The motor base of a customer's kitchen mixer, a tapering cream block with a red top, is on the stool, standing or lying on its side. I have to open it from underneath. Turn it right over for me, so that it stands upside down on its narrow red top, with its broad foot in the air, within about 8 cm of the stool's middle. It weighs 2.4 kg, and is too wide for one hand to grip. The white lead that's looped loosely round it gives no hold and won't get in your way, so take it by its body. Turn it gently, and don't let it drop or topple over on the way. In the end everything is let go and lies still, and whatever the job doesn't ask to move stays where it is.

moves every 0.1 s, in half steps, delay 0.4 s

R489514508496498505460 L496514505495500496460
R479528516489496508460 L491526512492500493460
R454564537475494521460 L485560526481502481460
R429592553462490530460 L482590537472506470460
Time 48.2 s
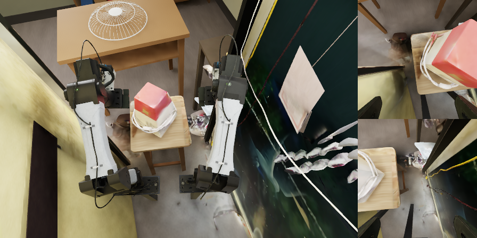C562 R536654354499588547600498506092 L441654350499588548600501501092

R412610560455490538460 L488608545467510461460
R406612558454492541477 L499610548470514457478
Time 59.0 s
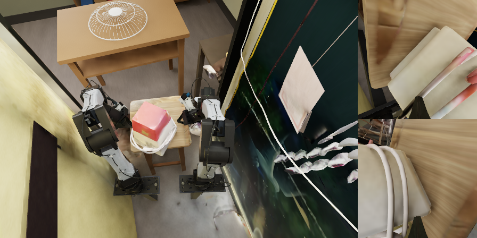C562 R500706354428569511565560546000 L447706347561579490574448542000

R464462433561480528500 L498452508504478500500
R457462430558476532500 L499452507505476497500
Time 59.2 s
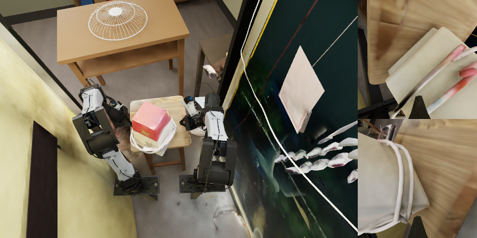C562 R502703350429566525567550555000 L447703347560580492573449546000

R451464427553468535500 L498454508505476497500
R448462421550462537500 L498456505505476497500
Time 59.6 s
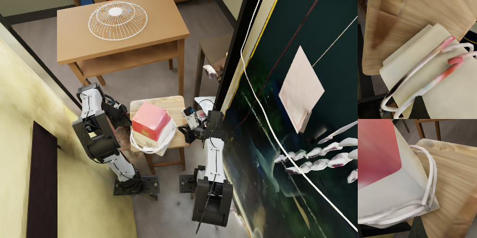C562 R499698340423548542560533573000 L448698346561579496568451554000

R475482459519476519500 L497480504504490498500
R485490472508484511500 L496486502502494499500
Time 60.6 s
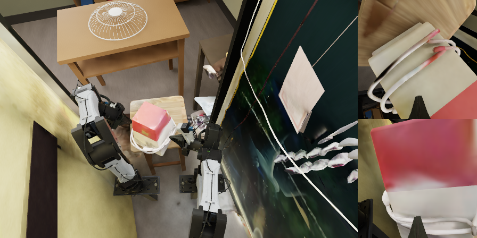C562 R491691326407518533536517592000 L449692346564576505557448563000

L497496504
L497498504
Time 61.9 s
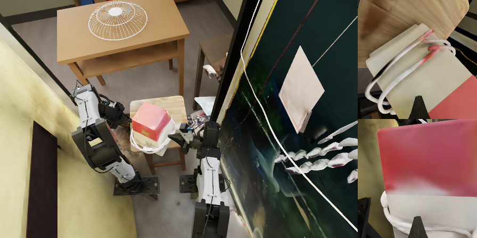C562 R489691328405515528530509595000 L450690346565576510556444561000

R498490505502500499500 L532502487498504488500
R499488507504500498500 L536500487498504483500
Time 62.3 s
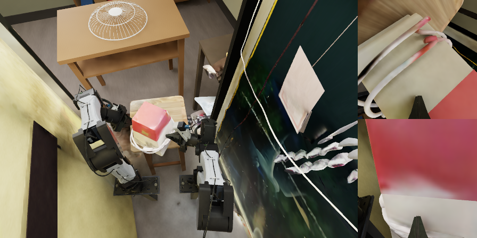C562 R486693329403514522523511597000 L454691345571570512550439562000

R500484512505502497500 L551490488498502476500
R500488512 L555486488499502473500
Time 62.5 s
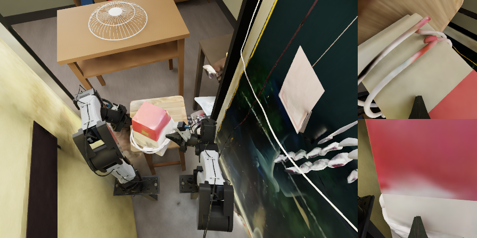C562 R486693329403514521523512597000 L454691345571570512550439562000

R500486512 L554488486497502474500
R500486512505502497500 L553488489497502474500
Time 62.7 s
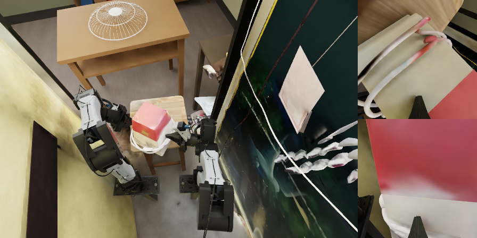C562 R486693329403514522523510597000 L454691345571570512550439562000

R500486513505502497500 L552488487497502474500
R500486513505502497500 L552488487497502474500
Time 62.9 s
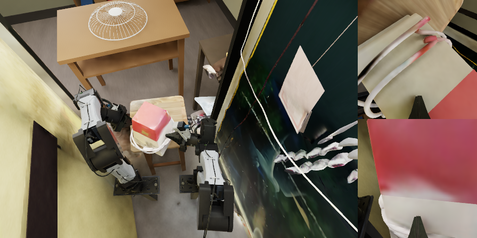C562 R486693329403514521523510597000 L454691345571570512550439562000

R500486513505502497500 L551488488497502474500
R501488511505502497500 L551490488497504474500
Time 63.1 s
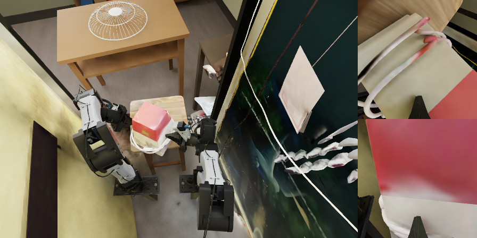C562 R486693329403514521523510597000 L454690345571570512550439562000

R501492506 L551490488497504474500
R500496504 L551490488497504474500
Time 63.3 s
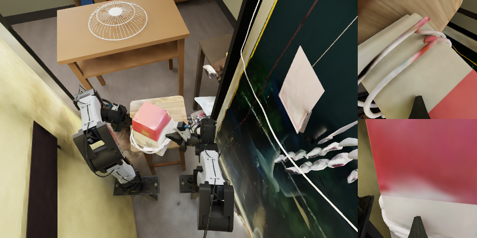C562 R486693329403514521523510597000 L454690344571570512550439561000

L551490488497504474500
L551490488497502474500
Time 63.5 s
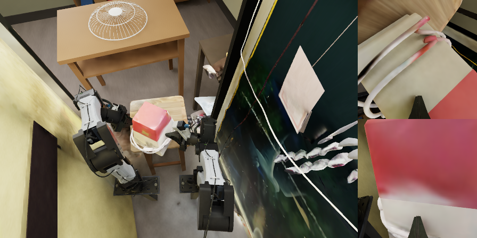C562 R486692330403514522523509597000 L454690344571569512549439561000

L552490490497504474500
L551490488497504474500
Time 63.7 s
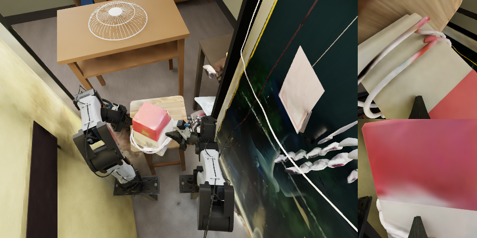C562 R486691330404514522524509597000 L454690344571569512549439561000

R493498499 L551490488497502474500
R488498500 L551490488497502474500
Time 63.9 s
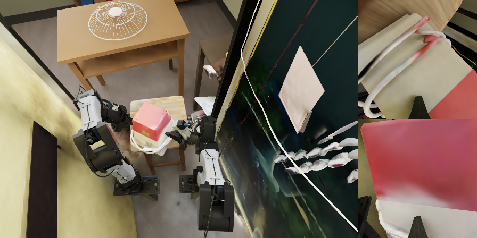C562 R486691331404515522524508597000 L454690344571569512550439561000

R485504497 L551490488497504474500
R486506496494502501500 L553488489496502472500
R488506495493500499500 L555488488496504472500
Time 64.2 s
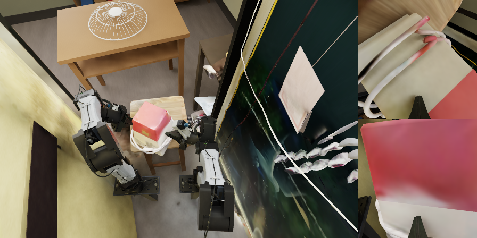C562 R486691331404515523524507597000 L454690344571570512550439561000

R490508494493500499500 L557488487495504473500
R490508494495498498500 L557488487495504473500
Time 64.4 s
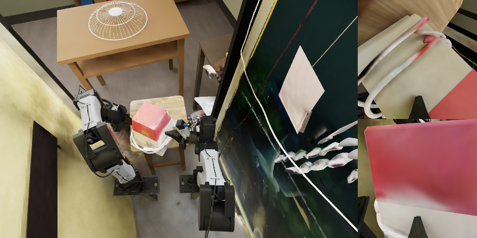C562 R486690331404514523524505597000 L454691345570570513550439561000

R490508494495498498500 L557488487495504473500
R490506494 L557488487495504473500
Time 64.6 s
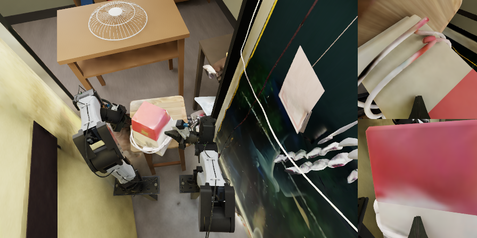C562 R485690331404513524524505597000 L454691345570570513550438561000

R490506494 L557488487495504473500
R490506494 L557488487495504473500
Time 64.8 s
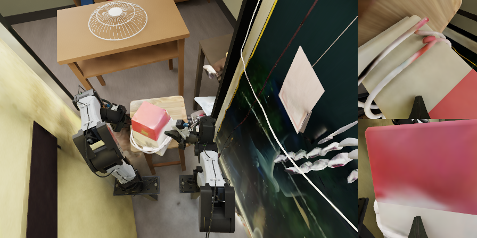C562 R485690331404513524525506597000 L454691345570570513550438561000

R498500508507496501500 L562482484501504472500
R507494521518492504500 L571476480505506472500
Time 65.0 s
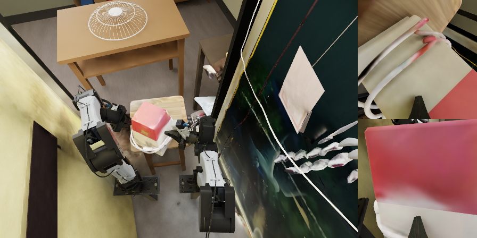C562 R485690331404513524525506597000 L454691345570570513550438561000

R512486526522496502500 L576464488510504467500
R517480527522502499500 L580454497510502460500
R520470541522512495500 L584446509507502455500
R522462549520514496500 L590438519508504452500
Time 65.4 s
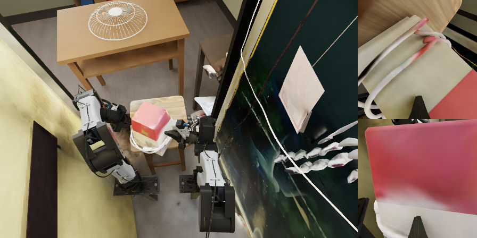C562 R485690331403512522523505597000 L454691345570570514550438561000

R525458562517518498500 L595432537508506448500
R527454570515520499500 L599430548506506444500
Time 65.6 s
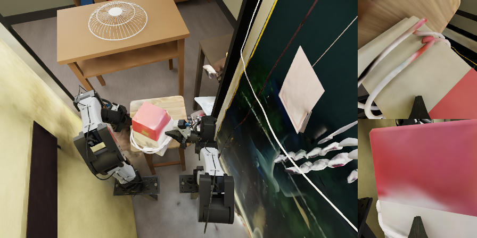C562 R486690331402509519519505598000 L454690345569571515551438559000

R530458575509520500500 L602434558501506440500
R531462577503520501500 L603440560499506439500
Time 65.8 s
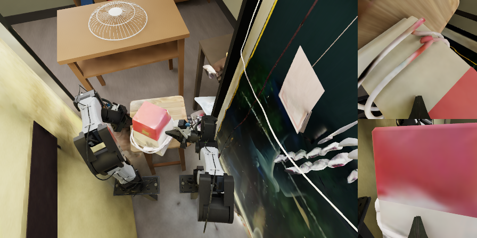C562 R486690332402509520520503598000 L455690345569570515551437558000

R528468572504516503500 L604448562497508440500
R525474566500514504500 L604454562495508441500
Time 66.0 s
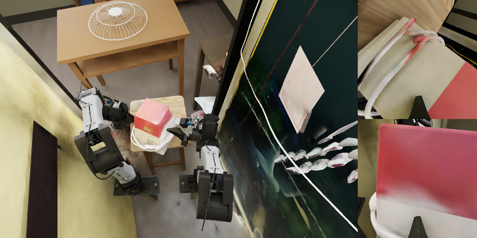C562 R488688335403508523523499597000 L456688348570569516552435555000

R519480560497508506500 L604462562493510445500
R516486559492506507500 L606468561491512446500
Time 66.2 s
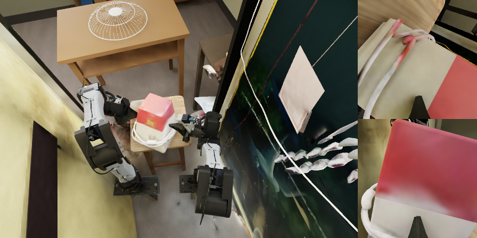C562 R491686341405508529529497596000 L459685353574566515549432554000

R513492557490502508500 L608476560489512447500
R508498553491500509500 L609484557488512449500
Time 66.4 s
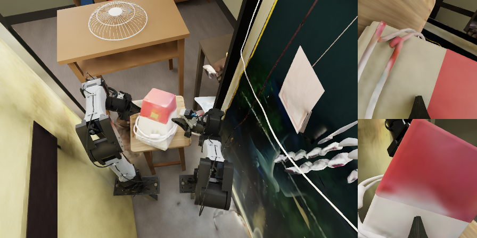C562 R493685347406507534534494594000 L462684358578561515546429553000

R505506547490496510500 L610492552487512450500
R501512543485494510500 L613498548484514454500
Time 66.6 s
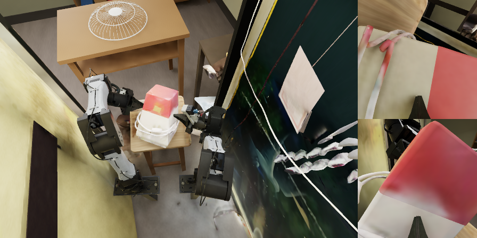C562 R495685352407506537537495593000 L464683364581557513543426553000

R493518538483490511500 L614508542482514455500
R489524534485488510500 L617514539481514456500
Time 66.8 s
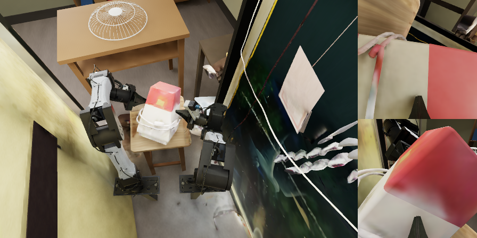C562 R498685357409506540540496592000 L467684370584552512539424553000

R484532529481486511500 L618522536477514458500
R482536526481484511500 L618528533475516459500
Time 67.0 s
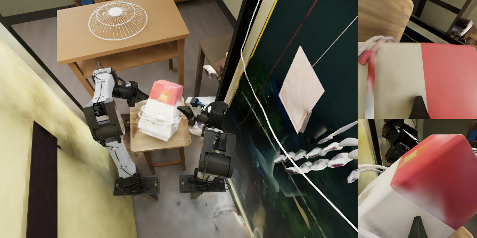C562 R500686363410505543542498591000 L469685376587548511536423553000

R476536518481482511500 L619530526474516462500
R469536510482478512500 L616530521474516464500
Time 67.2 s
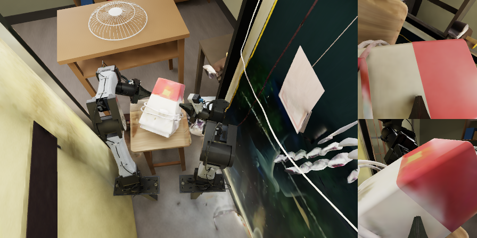C562 R502688368411504545545500589000 L471687381589544510532422553000

R466528505483476511500 L616518516475516463500
R466526505483478511500 L617510518479514461500
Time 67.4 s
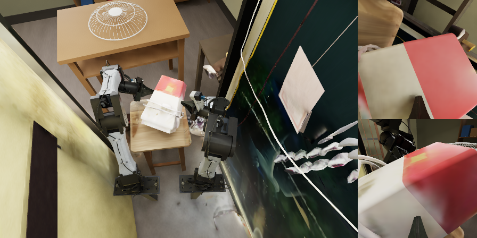C562 R504691373412504547547504588000 L473690387591540509529421554000

R465522503487478509500 L617502514482514459500
R462518502489478508500 L616494512483512461500
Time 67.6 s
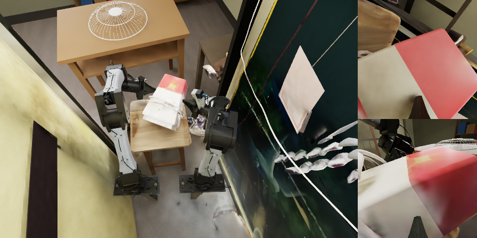C562 R505695377413504549549508587000 L475694392593535508525421556000

R459514500490478508500 L614488508488512461500
R458510498493478508500 L616484507489512463500
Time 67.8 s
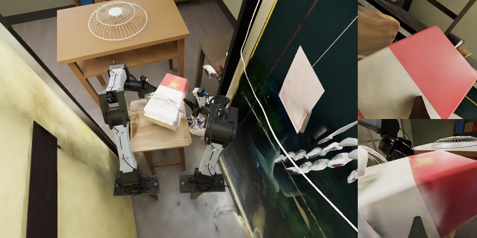C562 R507698381413504550550511586000 L477697396594532507523422558000

R458506493495478507500 L611484499489512467500
R457504492494480506500 L608486493492514473500
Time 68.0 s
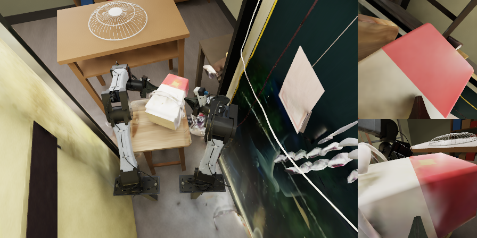C562 R508700383414504551551515585000 L478700398596529506520423561000

R457498487496480505500 L605482488491514475500
R457496487497480504500 L603484485492516477500
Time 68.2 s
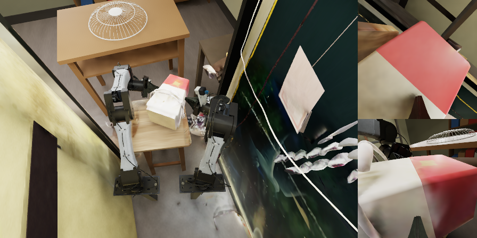C562 R509703385415505552552519583000 L479702401596527505518424563000

R454496486497480504500 L601488481493516479500
R454496486497482504500 L599490478492516481500
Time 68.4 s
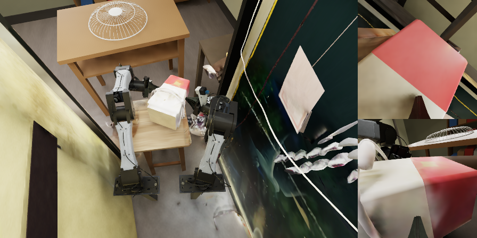C562 R509705387415505553553521582000 L479704402597525505516425564000

R455496488497482504500 L597494477490516482500
R454498491497484504500 L596498475490516485500
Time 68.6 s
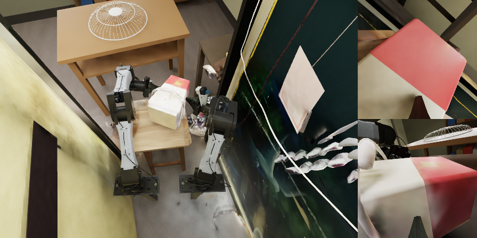C562 R510706387416505554554523581000 L479705403597525504516425564000

R453498489497482504500 L596498475490516485500
R453496489499482503500 L596496475490518485500
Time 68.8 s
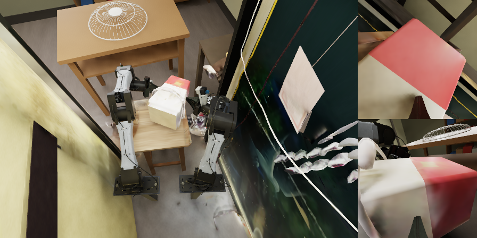C562 R510706388416505554554523581000 L480705403597524504516425564000

R451494490499482503500 L594496476490518485500
R450494491501482502500 L592494477490518485500
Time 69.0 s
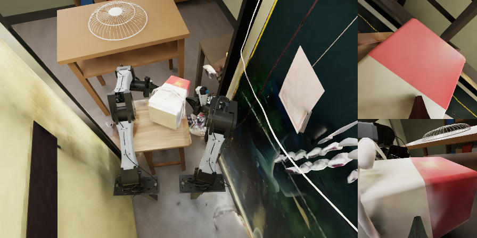C562 R510706388416506555554524581000 L480706403597524504516425564000

R449492489501480502500 L591492475490518485500
R450490488501480502500 L591492475490516485500
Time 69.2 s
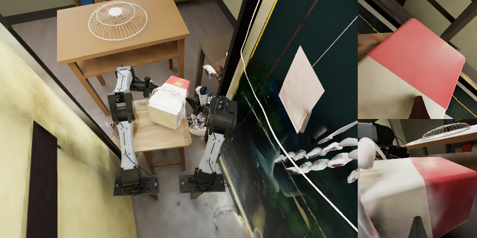C562 R510707388417506555554525580000 L480706403597524504516425564000

R450490488501480502500 L591492475490516485500
R450490488501480502500 L593492474490516485500
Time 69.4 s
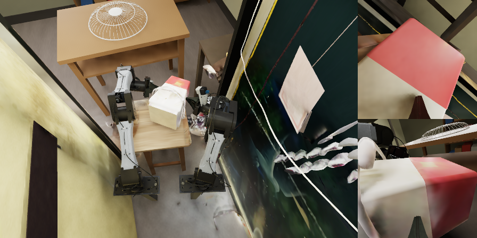C562 R510707388417506555555525580000 L480706403597524504516425564000

R450490488502480504500 L593492474490516485500
R450490488504480503500 L593490474490516485500
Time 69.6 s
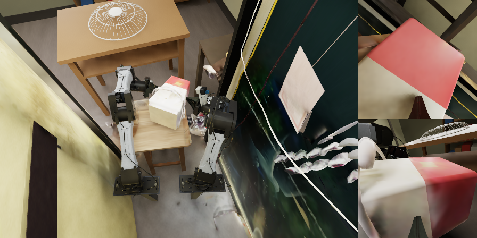C562 R510707388417506555555525580000 L480706403597524504516425564000

R450492488501482502500 L593490474489516483500
R450492488501482502500 L593492474490516485500
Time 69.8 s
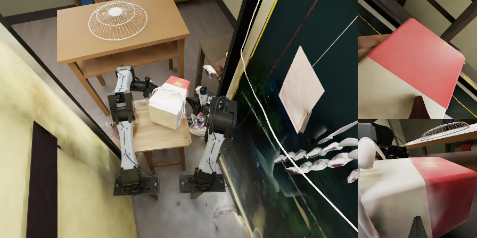C562 R510707388417506555555525580000 L480706403597524504516425564000

R450490488503482501500 L593492474489516483500
R461492492501484502500 L576492481496512489500
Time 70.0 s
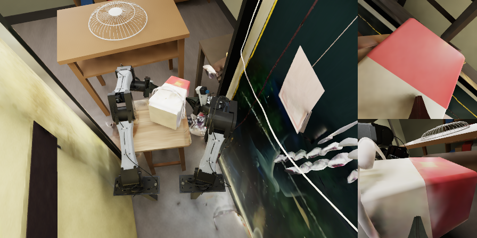C562 R510707388417506555555526580000 L480706403597524504516425564000

R472492495501488502500 L558494489500510491500
R483494498500492500500 L540494494506506494500
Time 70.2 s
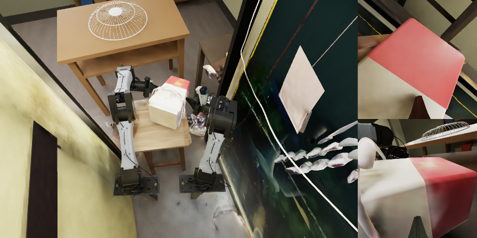C562 R510707388417506555554526580000 L480706403597524504516425564000

R496496500500496500500 L523492501511504496500
R510496497502498499500 L504492498518500499500
R522494495502502499500 L481492494523496501500
R530496484 L466490480529496503500
